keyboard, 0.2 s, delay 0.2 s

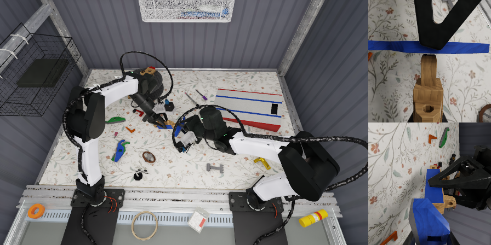R -19 689 452, -72 48 50, -38 -88 29, 32. L -89 720 481, 59 73 -34, -37 -13 -92, 22. Camera 818, -1 83 56, 100 1 0

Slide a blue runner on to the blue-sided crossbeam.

R> a1 w1 x32 L> x22
